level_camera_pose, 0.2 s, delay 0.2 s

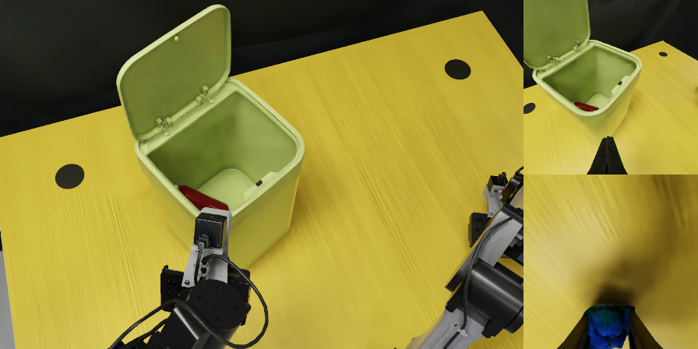R 420 1035 421, 0 100 7, 99 1 -15, 33. L -53 698 284, 16 42 89, 98 1 -18, 0. Camera 1054, 0 87 49, 100 0 0
R605759355500600507599501485033 L487674321516542589598501482000

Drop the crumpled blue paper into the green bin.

R603747355498599512600503491029 L479670328522535591597500476000
